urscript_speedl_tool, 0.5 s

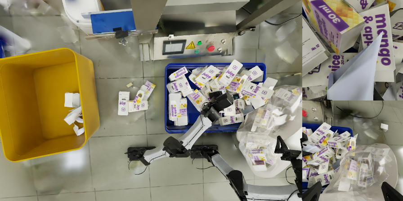R 681 648 -255, 17 64 75, 98 -20 -6, 95. L 485 928 -75, 62 74 25, 36 2 -93, 43. Camera 1063, 6 99 -11, 100 -6 0

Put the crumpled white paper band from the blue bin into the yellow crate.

speedl(in_tool([0.000, 0.000, 0.000, 0.00, 0.00, 0.00]), a=5) # right
rq_move(0) # right
speedl(in_tool([0.070, 0.002, -0.105, 0.04, 0.12, 0.00]), a=5) # left
rq_move(149) # left
